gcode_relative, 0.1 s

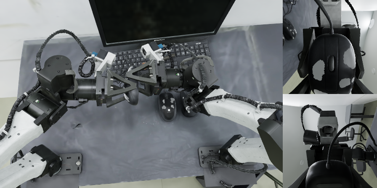R 208 19 265, -3 99 14, -2 14 -99, 59. L 176 20 266, -1 -99 -16, 1 -16 99, 61. Camera -16 -2 821, 31 -1 -95, -5 -100 0

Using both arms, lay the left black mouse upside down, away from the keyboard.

T1 G91 G1 X-6.8 Y-3.5 Z-0.6 A-3.3 B-0.1 C-0.1 S47.7
T2 G91 G1 X-6.6 Y-3.7 Z-0.3 A-3.3 B-0.1 C-0.1 S47.8
